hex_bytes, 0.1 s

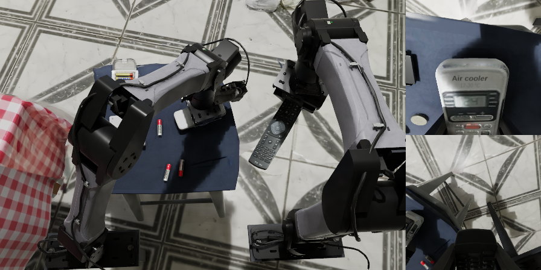R 193 677 337, 4 100 7, 85 0 -52, 42. L -18 808 368, -6 100 5, 36 7 -93, 52. Camera 814, -1 93 36, 100 1 0

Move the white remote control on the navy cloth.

800800800800800800C277D77FE7BB80A80374DA78
